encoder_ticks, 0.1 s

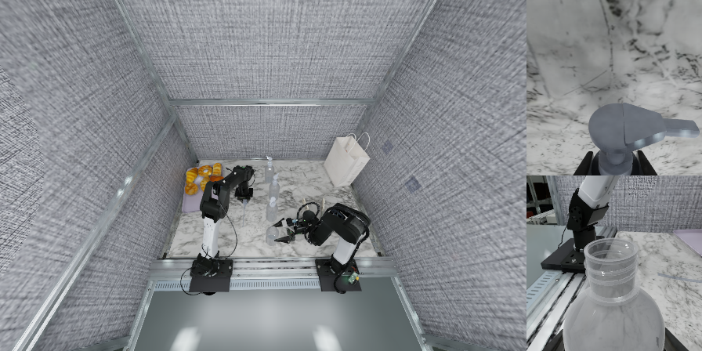R joints 39 104 13 80 -60 -9, 138 -5 111, -17 98 -10, 99 17 -2, 65. L joints -20 125 97 -70 3 -18, 354 163 47, -16 0 -99, -4 -100 0, 29. Camera -120 56 905, 62 -1 -79, -1 -100 0
2490,3227,2197,2961,1362,1949,65,1818,3474,3153,1249,2084,1845,29

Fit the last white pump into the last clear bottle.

2490,3229,2197,2965,1362,1949,60,1795,3376,3142,1219,2088,1851,24
